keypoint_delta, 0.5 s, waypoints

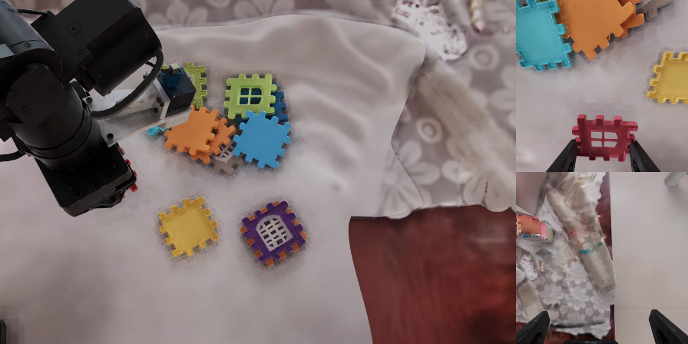R 406 402 436, -7 89 45, 99 2 12, 95. L -210 659 248, -1 100 1, 51 2 -86, 50. Camera 711, -8 93 35, 100 9 0

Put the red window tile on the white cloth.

R500500500 L504525499489500512500499494
